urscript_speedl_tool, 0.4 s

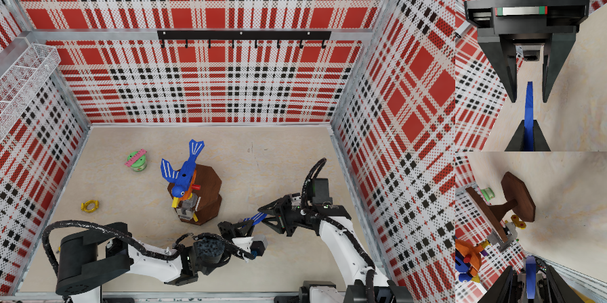R 115 740 359, -77 56 30, 33 76 -56, 36. L 74 739 330, 72 16 68, 34 76 -55, 7. Camera 876, 0 77 64, 100 -1 0

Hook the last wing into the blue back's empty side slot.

speedl(in_tool([-0.001, 0.003, 0.002, 0.00, 0.00, 0.02]), a=5) # right
rq_move(255) # right
speedl(in_tool([0.003, -0.003, -0.001, 0.01, 0.01, 0.01]), a=5) # left
rq_move(255) # left
